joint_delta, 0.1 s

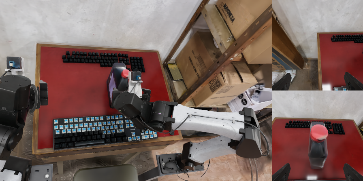R joints 66 82 57 -29 51 46, 254 -53 661, 85 3 -52, 4 -100 2, 94. L joints -17 35 45 -43 -16 -10, 237 286 722, 85 3 -52, 3 -100 -1, 94. Camera -113 164 1325, 46 -32 -83, -14 -95 29

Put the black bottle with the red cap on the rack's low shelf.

R496503496509495496501 L500500500500500500501
